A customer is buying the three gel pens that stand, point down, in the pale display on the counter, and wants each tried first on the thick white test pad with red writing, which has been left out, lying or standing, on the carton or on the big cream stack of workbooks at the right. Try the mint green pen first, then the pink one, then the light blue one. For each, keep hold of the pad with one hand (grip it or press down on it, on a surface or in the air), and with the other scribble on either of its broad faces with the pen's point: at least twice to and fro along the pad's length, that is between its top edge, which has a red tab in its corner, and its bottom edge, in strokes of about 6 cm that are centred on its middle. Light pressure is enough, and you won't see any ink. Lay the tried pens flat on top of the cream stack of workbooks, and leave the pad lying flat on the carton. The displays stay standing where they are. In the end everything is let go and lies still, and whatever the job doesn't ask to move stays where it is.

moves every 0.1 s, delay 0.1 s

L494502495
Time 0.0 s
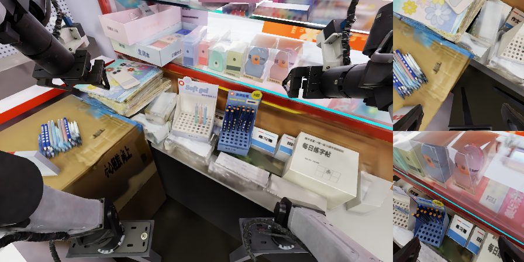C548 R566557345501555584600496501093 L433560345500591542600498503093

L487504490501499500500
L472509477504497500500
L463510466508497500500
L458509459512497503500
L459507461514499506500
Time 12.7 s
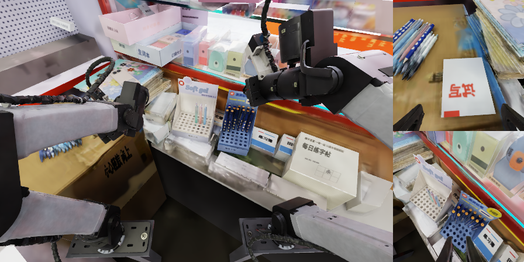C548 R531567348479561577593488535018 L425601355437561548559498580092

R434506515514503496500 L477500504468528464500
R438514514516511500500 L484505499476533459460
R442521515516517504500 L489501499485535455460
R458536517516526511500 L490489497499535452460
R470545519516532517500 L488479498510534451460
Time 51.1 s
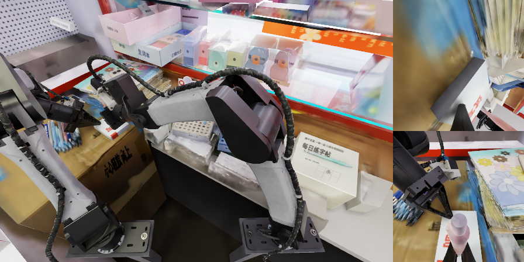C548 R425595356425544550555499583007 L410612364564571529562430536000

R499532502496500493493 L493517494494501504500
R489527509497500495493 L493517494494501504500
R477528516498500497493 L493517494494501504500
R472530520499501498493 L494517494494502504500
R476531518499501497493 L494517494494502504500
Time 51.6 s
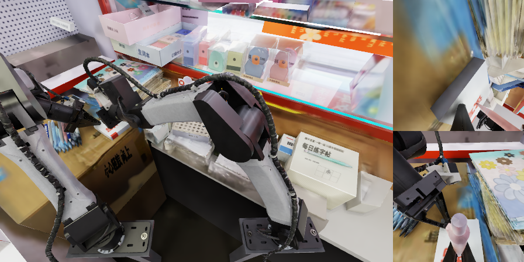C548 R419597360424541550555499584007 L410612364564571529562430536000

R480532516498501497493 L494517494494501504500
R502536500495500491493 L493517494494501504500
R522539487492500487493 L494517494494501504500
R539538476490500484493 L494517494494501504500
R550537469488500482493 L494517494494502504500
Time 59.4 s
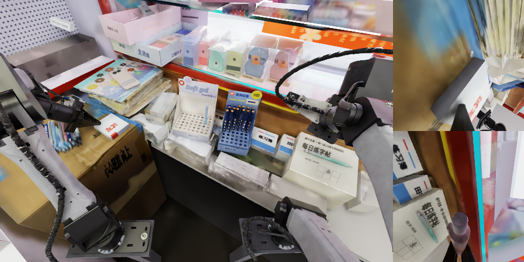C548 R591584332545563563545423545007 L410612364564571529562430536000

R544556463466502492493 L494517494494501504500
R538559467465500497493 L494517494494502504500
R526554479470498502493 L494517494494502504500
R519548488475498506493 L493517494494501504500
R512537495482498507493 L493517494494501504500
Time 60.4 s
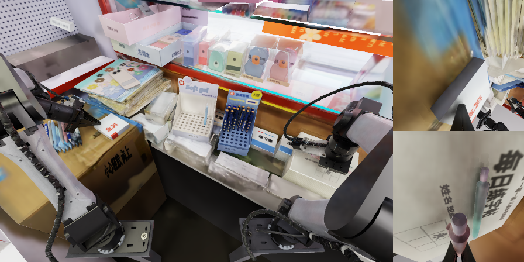C548 R607615318544588518548460578007 L410612364564571529562430536000

R504499500498500500515 L494517494494501504500
R504498501499500501515 L494517494494501504500
R504498501499500501512 L493517494494501504500
R503499500 L493517494494501504500
L494517494494501504500
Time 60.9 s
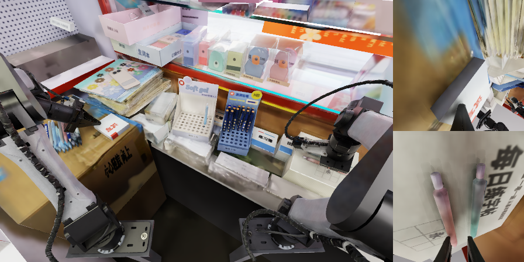C548 R608615319544588517548461578021 L410612364564571529562430536000

R498502498 L494517494494502504500
R498502498 L494517494494501504500
R498501499 L493517494494501504500
L493517494494501504500
L494517494494501504500
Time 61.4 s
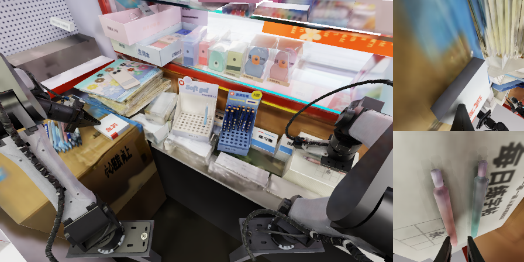C548 R608615318544589516549462579021 L410612364564571529562430536000

L494517494494502504500
L494517494494502504500
L493517494494501504500
L493517494494501504500
R497493500503499497500 L493517494494501504500
R494487499506498495500 L494517494494502504500
R487468503516499490500 L494517494494502504500
R480457506523500488500 L494517494494502504500
R471448519530505491500 L493517494494501504500
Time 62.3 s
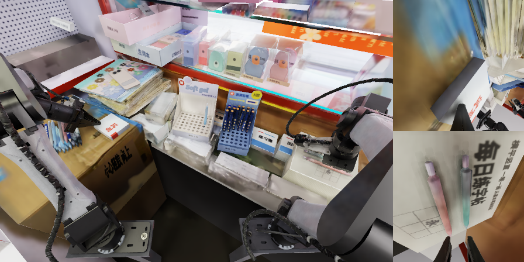C548 R607608319550583525544450575021 L410612364564571529562430536000

R468445530534510497500 L493517494494501504500
R463447537536514505500 L493517494494501504500
R462442539538517510500 L494517494494502504500
R456444537538515514500 L494517494494502504500
R452447536536513516500 L494517494494502504500
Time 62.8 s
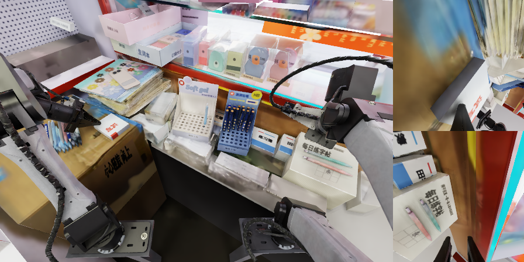C548 R590586333552564556544423546021 L410612364564571529562430536000

R447455534532509518508 L494517494494501504500
R443460534529507519508 L494517494494501504500
R439467531526505520505 L493517494494501504500
R435470529525503522500 L493517494494501504500
R432475525524503525500 L494517494494501504500
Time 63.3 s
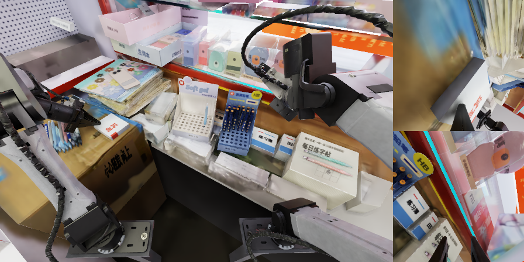C548 R563572348538554575559423524029 L410612364564571529562430536000

R428477524524503528500 L494517494494502504500
R425482520523506533500 L494517494494501504500
R423488518522507537500 L493517494494501504500
R425500513520512543500 L494517494494501504500
R426508510518515547500 L494517494494501504500
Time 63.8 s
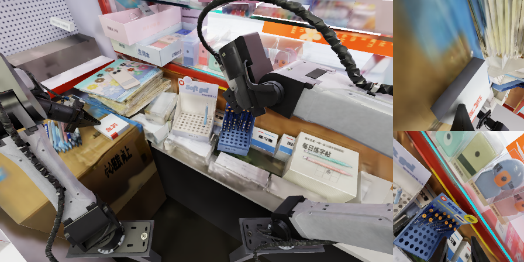C548 R530572355519549585579441517029 L410612364564571529562430536000

R434522508516520550500 L494517494494502504500
R441534507515524551500 L493517494494501504500
R457549508512528547500 L493517494494501504500
R469562508509529542500 L494517494494501504500
R486559513507528532500 L494517494494502504500
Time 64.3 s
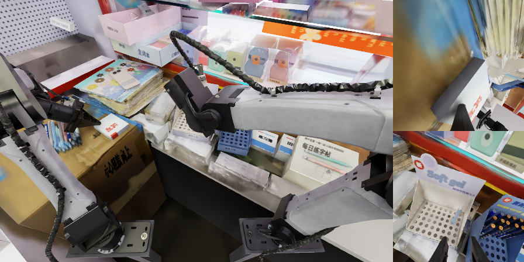C548 R504588357513549586598483495029 L410612364564571529562430536000

R497551517506525523500 L494517494494502504500
R504529517507519515500 L493517494494501504500
R506513516507514510500 L493517494494501504500
R506498512507510507500 L493517494494501504500
R504493509507507506500 L494517494494502504500
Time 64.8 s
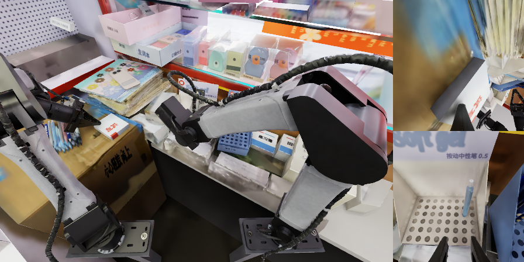C548 R502606361523553582596500473029 L410612364564571529562430536000

R502492506507505504500 L494517494494502504500
R502494505506504503500 L494517494494502504500
R503494504505504502500 L494517494494501504500
R503495504505504501500 L493517494494501504500
R503496503504503501500 L493517494494501504500
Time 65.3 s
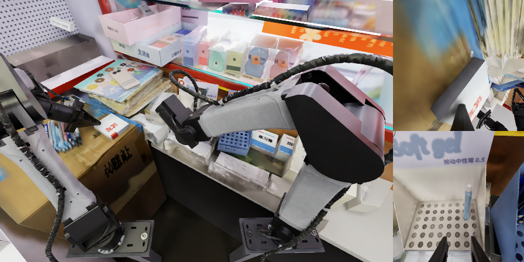C548 R502605363523551583595504470029 L410612364564571529562430536000

R502498502503502500500 L493517494494501504500
R502500501 L494517494494502504500
R502501500 L494517494494502504500
R501503499 L494517494494502504500
R501503499 L494517494494501504500
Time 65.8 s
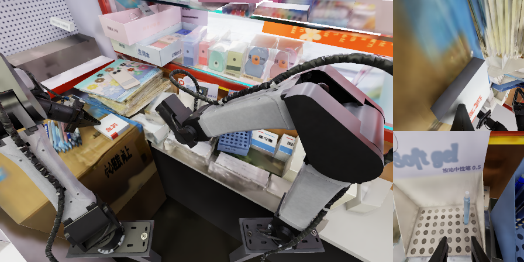C548 R502604364525548584595507468029 L410612364564571529562430536000

R501503499 L493517494494501504500
R501503499 L493517494494501504500
R501502499 L493517494494501504500
R501502499 L494517494494502504500
R500502499 L494517494494502504500
L494517494494501504500
L494517494494501504500
L494517494494501504500
R503503506499502500500 L493517494494501504500
R507506513499504501500 L493517494494501504500
R510511520499506500500 L493517494494501504500
R509511525499507501500 L494517494494502504500
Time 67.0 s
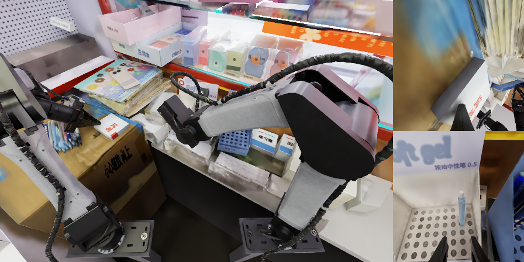C548 R505607365529549582594503465029 L410612364564571529562430536000

R505508527500506502500 L494517494494502504500
R503507528500506502500 L494517494494501504500
R501504524500505503500 L493517494494501504500
R499503521500503503500 L494517494494501504500
R497502513500502502500 L494517494494501504500
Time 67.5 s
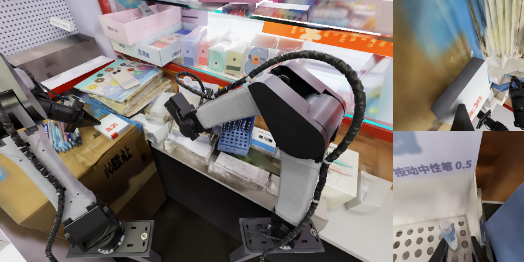C548 R510613375538550577590500456029 L410612364564571529562430536000

R495502508 L494517494494502504500
R494501505 L493517494494501504500
R494498504 L493517494494501504500
R494496504501499503500 L494517494494501504500
R494495504501499503500 L494517494494502504500
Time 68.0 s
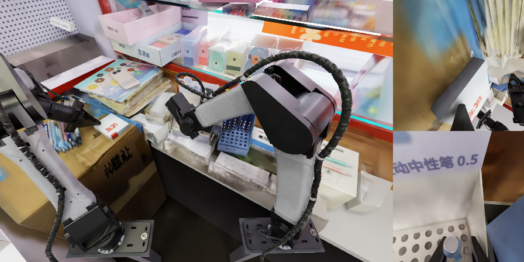C548 R511615376540551576589499455029 L410612364564571529562430536000

R494495504501499503500 L494517494494501504500
R494496504501499503500 L493517494494501504500
R495495504501499503500 L493517494494501504500
R496496503 L494517494494501504500
R497497502 L494517494494502504500
R499498501 L494517494494502504500
L493517494494501504500
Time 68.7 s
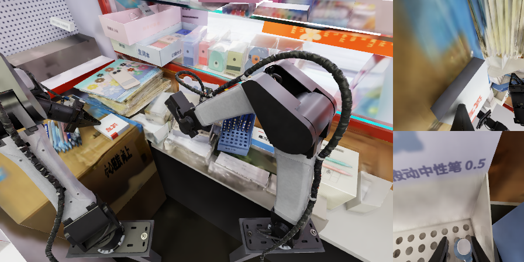C548 R510614377538551577589501455029 L410612364564571529562430536000

L493517494494501504500
L493517494494501504500
R500499500500501500471 L494517494494502504500
R500499500500501500471 L494517494494502504500
R501499499500500500488 L494517494494502504500
